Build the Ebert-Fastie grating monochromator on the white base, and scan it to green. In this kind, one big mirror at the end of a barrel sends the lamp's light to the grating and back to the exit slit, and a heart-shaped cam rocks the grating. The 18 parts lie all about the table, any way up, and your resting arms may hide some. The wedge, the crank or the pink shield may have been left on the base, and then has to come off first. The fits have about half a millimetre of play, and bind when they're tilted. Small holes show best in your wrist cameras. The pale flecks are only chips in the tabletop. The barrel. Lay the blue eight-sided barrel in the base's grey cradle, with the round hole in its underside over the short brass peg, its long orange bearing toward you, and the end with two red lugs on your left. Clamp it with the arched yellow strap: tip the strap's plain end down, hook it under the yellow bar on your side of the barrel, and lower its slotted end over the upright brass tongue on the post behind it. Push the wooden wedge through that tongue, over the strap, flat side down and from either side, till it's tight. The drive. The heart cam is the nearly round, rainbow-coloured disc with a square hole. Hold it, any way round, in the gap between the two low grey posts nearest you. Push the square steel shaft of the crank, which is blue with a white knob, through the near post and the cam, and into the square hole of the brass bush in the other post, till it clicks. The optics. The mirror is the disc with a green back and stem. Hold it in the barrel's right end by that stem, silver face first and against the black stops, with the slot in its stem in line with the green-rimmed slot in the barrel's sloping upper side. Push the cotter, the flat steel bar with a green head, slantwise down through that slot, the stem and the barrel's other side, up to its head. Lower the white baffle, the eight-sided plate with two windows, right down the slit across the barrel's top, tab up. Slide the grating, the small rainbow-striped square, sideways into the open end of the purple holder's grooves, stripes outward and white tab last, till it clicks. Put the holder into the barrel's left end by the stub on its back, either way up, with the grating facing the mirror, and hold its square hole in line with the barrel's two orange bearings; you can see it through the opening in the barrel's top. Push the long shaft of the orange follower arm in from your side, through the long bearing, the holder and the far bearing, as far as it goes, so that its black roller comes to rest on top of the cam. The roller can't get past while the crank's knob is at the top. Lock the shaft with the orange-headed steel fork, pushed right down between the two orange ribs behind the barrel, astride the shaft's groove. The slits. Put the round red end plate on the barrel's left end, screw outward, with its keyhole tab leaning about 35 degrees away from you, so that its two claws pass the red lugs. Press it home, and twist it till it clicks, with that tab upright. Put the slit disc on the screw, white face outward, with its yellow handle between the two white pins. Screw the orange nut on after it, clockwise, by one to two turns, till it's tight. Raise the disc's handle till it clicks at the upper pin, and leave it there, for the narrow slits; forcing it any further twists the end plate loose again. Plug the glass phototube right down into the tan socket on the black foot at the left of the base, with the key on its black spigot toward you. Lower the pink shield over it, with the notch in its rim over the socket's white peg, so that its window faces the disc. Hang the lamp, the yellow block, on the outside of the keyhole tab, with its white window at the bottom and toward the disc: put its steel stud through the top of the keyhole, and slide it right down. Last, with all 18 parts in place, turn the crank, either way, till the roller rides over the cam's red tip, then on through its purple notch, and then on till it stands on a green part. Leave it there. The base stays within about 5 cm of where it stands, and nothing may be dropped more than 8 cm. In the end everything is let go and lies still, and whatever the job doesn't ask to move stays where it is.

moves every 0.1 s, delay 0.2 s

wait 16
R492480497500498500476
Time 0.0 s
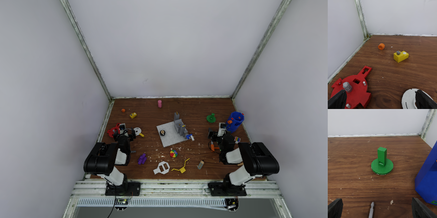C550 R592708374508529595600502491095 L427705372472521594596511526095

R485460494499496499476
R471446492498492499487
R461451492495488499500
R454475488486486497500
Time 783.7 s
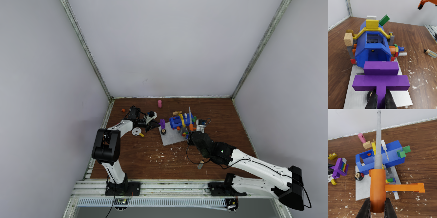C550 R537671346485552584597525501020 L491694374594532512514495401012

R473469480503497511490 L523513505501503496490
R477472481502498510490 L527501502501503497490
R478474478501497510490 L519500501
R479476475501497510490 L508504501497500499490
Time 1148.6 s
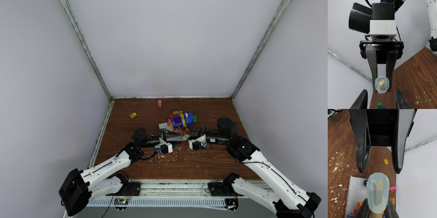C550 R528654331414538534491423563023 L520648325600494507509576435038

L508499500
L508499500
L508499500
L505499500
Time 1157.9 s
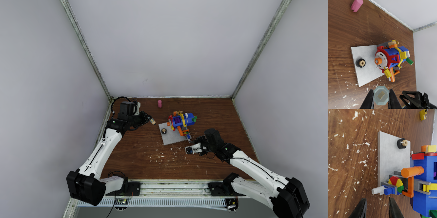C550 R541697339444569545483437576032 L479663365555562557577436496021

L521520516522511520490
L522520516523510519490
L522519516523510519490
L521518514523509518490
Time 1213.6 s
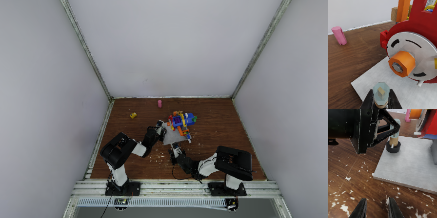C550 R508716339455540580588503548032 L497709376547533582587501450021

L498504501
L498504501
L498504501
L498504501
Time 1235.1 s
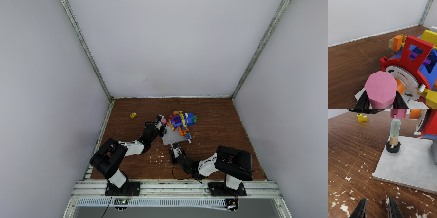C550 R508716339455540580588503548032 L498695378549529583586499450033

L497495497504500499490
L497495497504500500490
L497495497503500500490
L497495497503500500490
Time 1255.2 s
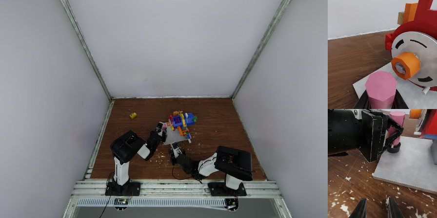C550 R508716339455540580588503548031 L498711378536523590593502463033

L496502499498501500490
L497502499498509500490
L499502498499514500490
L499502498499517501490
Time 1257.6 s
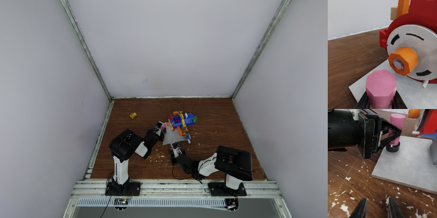C550 R508716339455540580588503548031 L498712378549524584586503449030

L498505497497497499490
L499504497497497499490
L499504497497497499490
L498504497497497499490
L498505497497497499490
L499505497497497499490
L499502498499498500514
L500500500500500500508
L502494503503503500505
L505483506507507500500
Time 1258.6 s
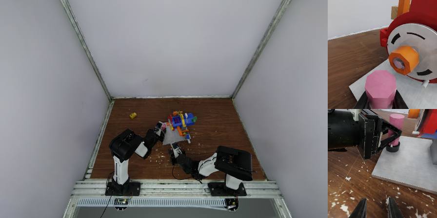C550 R508716339455540580588503548031 L497713378548525584586503450036

L506480505507506498500
L506481504506504497500
L507483502505501496500
L506484501504500496500
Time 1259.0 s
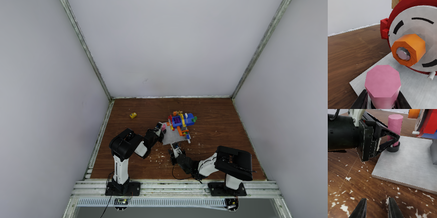C550 R508716339455540580588503548031 L496715378550528582585505447038

L505485501504498496500
L504486500503498495500
L504486500503498495500
L505486500503499495500
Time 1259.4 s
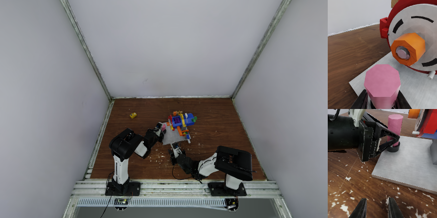C550 R508716339455540580588503548031 L496715378549528582585505447038

L504486501503499496500
L505486500504500496500
L505485500504500496500
L505484500504500495500
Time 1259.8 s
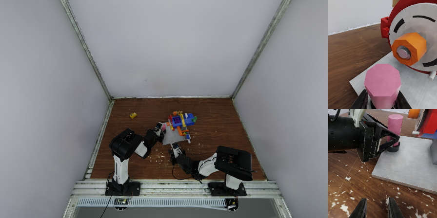C550 R508716339455540580588503548031 L496716378548529583586505448038

L505484501504500495500
L505484500504500495500
L505484500504500495500
L505484501504500495500
L505484501504500496500
L505484500504500496500
L505484500504500496500
L505484501504500495500
L505483501504500495500
L500481492504500495500
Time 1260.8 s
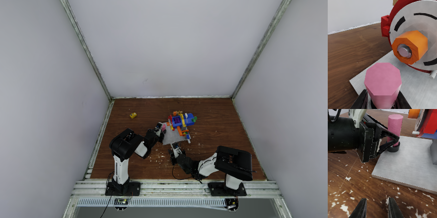C550 R508716339455540580588503548031 L496716378548529583586504449038

L495479484505500495500
L491476477505500495500
L492466478508500494500
L489447479507499494500
L484435478505497496500
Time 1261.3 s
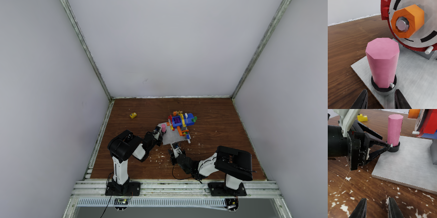C550 R508716339455540580588503548031 L492719372547534581586505448038

L476438482503494500500
L468457485498492504500
L462487486491491509500
L455502489487489512500
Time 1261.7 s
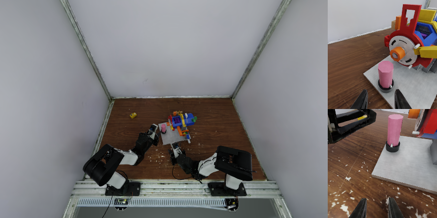C550 R508716339455540580588503548031 L487699366546526585587505451038

L453501493488489513500
L457496496491489512500
L459490501493490512500
L459486503494491511500
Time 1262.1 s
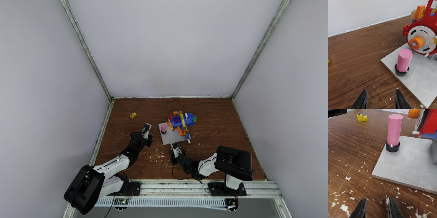C550 R508716339455540580588503548031 L473698362533541585591510460038

L460484504495491510500
L461481505495492510500
L462480506494494510500
L463478507494495509500
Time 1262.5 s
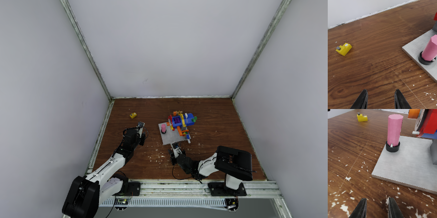C550 R508716339455540580588503548031 L459699363517553583594517470038

L463478509493497508500
L465481510492499508500
L465482512491500507500
L468482516491503505500
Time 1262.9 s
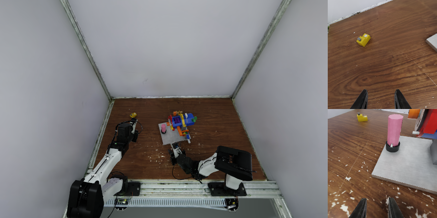C550 R508716339455540580588503548031 L444695365503563578594524477038

L469482520491505503500
L471482522492507502500
L475484526493510500500
L478486529494513498500
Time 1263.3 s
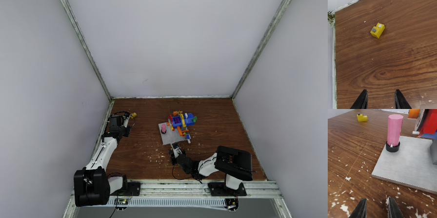C550 R508716339455540580588503548031 L431694371497574567594526476038

L480488531495514496500
L484492534497517494500
L489495535499519492500
L493495534501519492500
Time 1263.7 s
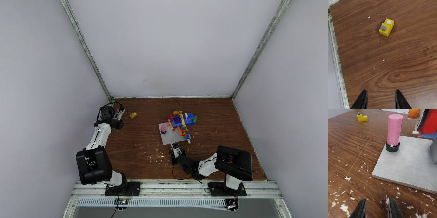C550 R508716339455540580588503548031 L420694380503582558592520467038

L498499535504520490500
L502500537506521488500
L505498532507518489500
L510502531508518489500
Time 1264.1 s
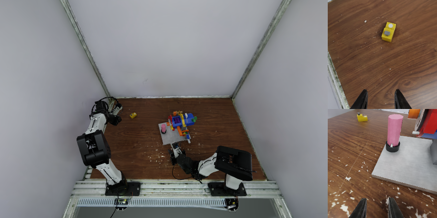C550 R508716339455540580588503548031 L414699391518583552588511453038

L515504531509519488500
L514500528510517490500
L514505523509514491500
L514505516509511492500
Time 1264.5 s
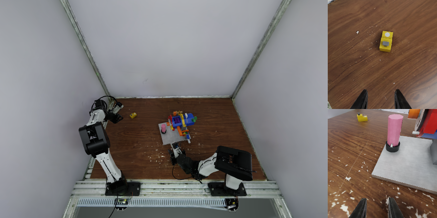C550 R508716339455540580588503548031 L414706400535580549580502440038

L514504517510510493500
L512502518510508494500
L509495516510506496500
L509491517510505497500
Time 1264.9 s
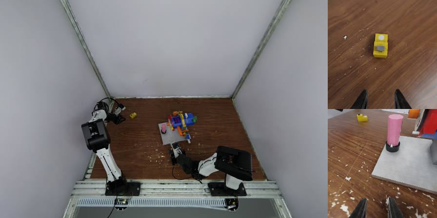C550 R508716339455540580588503548031 L417714402545576546574497433038

L510489517509504498500
L510492517508503498500
L511493516507502498500
L512492517507502498500
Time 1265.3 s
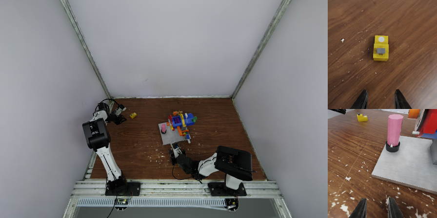C550 R508716339455540580588503548031 L418717404547574547572497431038

L513492516506502498500
L512493515505502498500
L510492514505501498500
L508489513505501498500
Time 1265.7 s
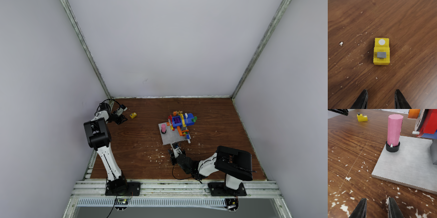C550 R508716339455540580588503548031 L419719406548574548572499430038

L506486513506501498500
L506486512506501498500
L506486512506501499500
L506485511506501499500
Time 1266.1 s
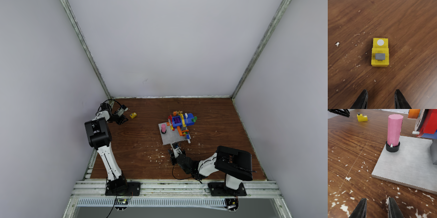C550 R508716339455540580588503548031 L420720406548574547571498430038

L506486511505501498500
L506486510505501498500
L506486510505501498500
L506486510505501498500
L506486510505501498500
L506486510505501498500
L506487510505501498500
L505489508504501499500
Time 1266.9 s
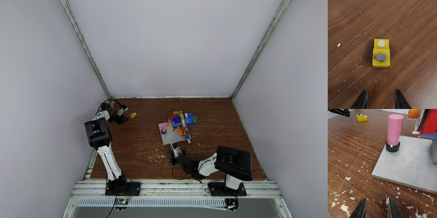C550 R508716339455540580588503548031 L420719407548573548571499430038

L503492504
L501494502
L501495502
L501495502
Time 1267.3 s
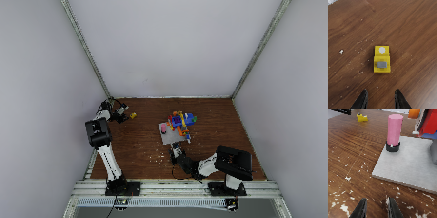C550 R508716339455540580588503548031 L421718409549572549571500429038

L501495502
L501495502
L501495502
L501495501
L500495501
L500496501
L500496501
L499496501
L499496501
L499496501
L500496500
L500497500
L500497500
L500497500
L500497500
L500497500
L500497500
L500497500
L500497500
L500497500
L504503504501500500514
L509508507501500500514
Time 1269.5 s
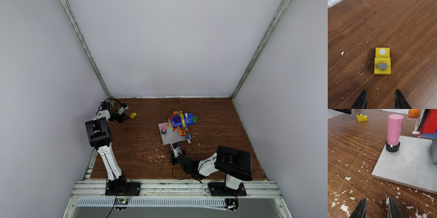C550 R508716339455540580588503548031 L422717409549571550571500429038

L512514511501499500508
L513519510
L509522507
L504526503497498500500
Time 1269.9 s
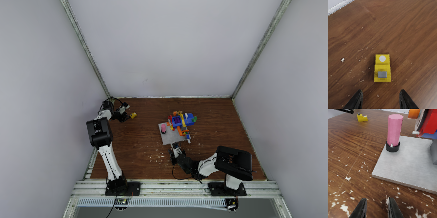C550 R508716339455540580588503548031 L425716412550570552570503429051

L502528502496498500500
L501528501496498501500
L502527501495499501500
L502525500496499501500
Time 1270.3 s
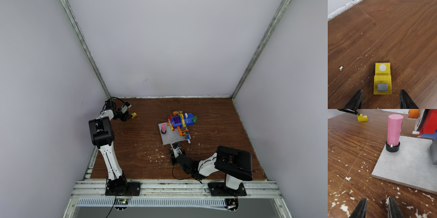C550 R508716339455540580588503548031 L427718415550568553570503429051

L501523501496498501500
L500521503497498502500
L500521503497498502500
L498520502497498502500
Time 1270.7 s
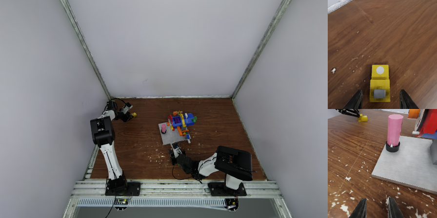C550 R508716339455540580588503548031 L429721415551569552570502429051

L497518501497498502500
L495515500498498502500
L495514500498498502500
L495515500498498502500
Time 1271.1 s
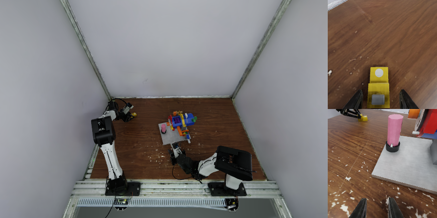C550 R508716339455540580588503548031 L430722416551569552570501429051

L496515499497498502500
L496515499497499502500
L496515498497499502500
L496515498497499502500
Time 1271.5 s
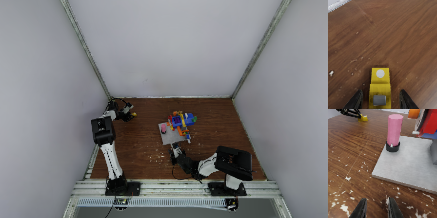C550 R508716339455540580588503548031 L430722416551568552570502429051

L496516498497499502500
L496516498497499502500
L496516498497499502500
L496516498497499502500
L496516498497499502500
L496514498497499502500
L497509499
L497503500
L498500500
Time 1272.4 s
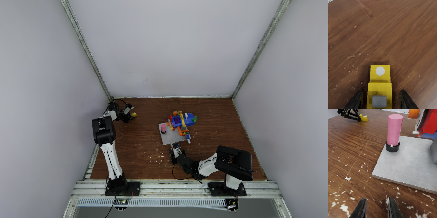C550 R508716339455540580588503548031 L429725416550570551571500430051

L498500500500500501464
L499500500500500501464
L499500500500500501480
L499500500500500500488
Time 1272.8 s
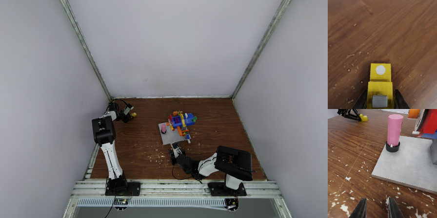C550 R508716339455540580588503548031 L429726416549571551571501430031

L499500500500500500488
L499500500500500500488
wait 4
R492487503502496499513 L499494500
R485474505505492498513 L500488500
R478463507506488498507 L500483500
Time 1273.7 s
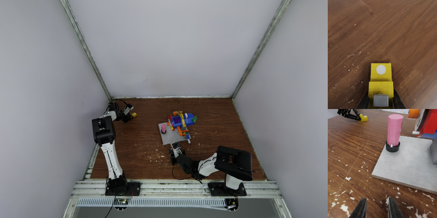C550 R508716339455540580588503548034 L429726416549571551571501430028

R474455511509486498500 L500478499
R473457513511484496500 L500474499
R476465512511484495500 L500472499
R476462514513482493500 L508453507505499501490
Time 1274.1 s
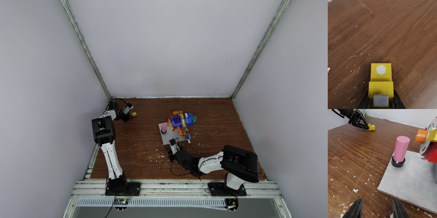C550 R503706343448535578583500556043 L429724416550571550571499430028

R474455516516481494500 L516435515509499501490
R475446518520480494500 L524418521513498501490
R481458510516484496500 L522428517512499500490
R484459508517484495500 L523428515511498499490
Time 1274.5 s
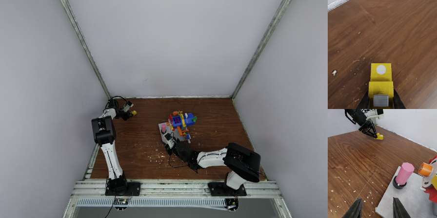C550 R497696349440529574575488565043 L430718418549571551572501430028

R486457509519485495500 L523431512510496498490
R485448514523484495500 L527425513510495497490
R489442517526485496500 L533415509511495495490
R491456508520488497500 L524427506510496496490
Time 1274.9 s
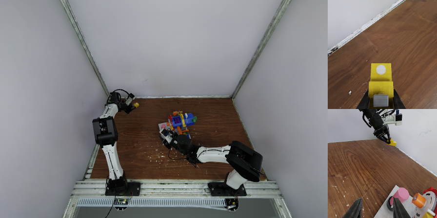C550 R493686354431521570564473572043 L438701424549566558572507431028

R492456505520488497500 L523427502510496495490
R494453506522489496500 L523427499509495493490
R496444510526488497500 L528421497509495491490
R498454507521491498500 L523432496509496493490
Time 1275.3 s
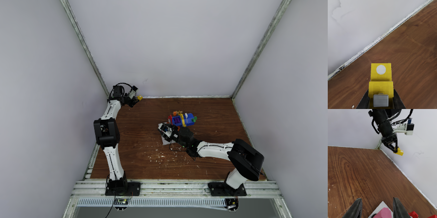C550 R491676360426513566555457571043 L447685427550559564574510433028

R500456505522492497500 L525425492509496492490
R500454503524491497500 L525422489509495490490
R502446506528491497500 L528415485509495488490
R502454504522493498500 L522429485508496490490
